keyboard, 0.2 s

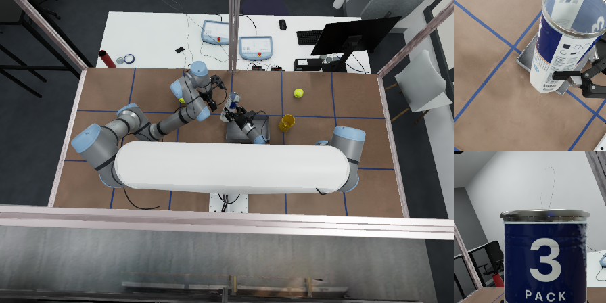R 15 1279 687, -59 4 81, 76 37 54, 73. L -106 1191 644, 8 99 -9, 57 -12 -81, 87. Camera 1581, 0 96 29, 100 0 0

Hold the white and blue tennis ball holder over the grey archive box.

R> d30 f3 s10 k9 q1 j12 x41 L> d33 f14 s12 i5 q1 l10
